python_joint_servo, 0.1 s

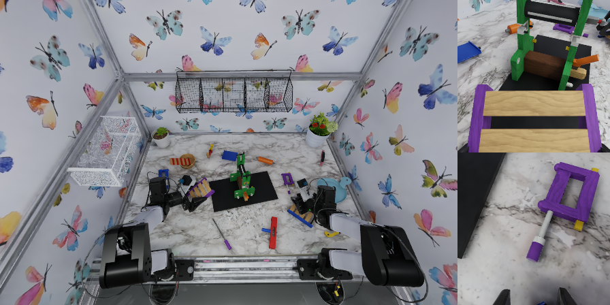R joints -2 75 16 13 -20 -18, 292 -255 32, 68 32 -66, 42 -91 -1, 35. L joints 6 75 25 9 62 33, 282 191 119, 45 -83 -32, -86 -50 8, 83. Camera -117 68 881, 63 0 -78, -1 -100 0
right.servo_j([-0.041, 1.301, 0.286, 0.223, -0.347, -0.323])
right.gripper.move(0.035)
left.servo_j([0.112, 1.316, 0.432, 0.153, 1.076, 0.583])
left.gripper.move(0.083)

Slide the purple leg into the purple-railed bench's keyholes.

right.servo_j([-0.033, 1.316, 0.288, 0.288, -0.346, -0.316])
right.gripper.move(0.036)
left.gripper.move(0.042)
